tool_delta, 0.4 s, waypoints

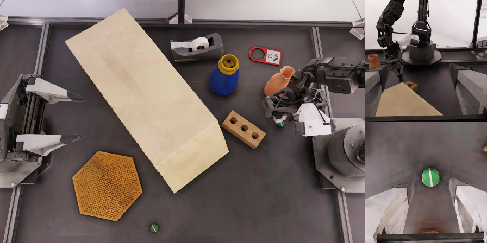R 286 732 245, 3 98 -21, -99 0 -13, 37. L -180 456 151, 100 -5 -2, -2 1 -100, 61. Camera 773, 1 95 30, 100 -1 0

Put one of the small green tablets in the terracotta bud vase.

R500499532500500499499
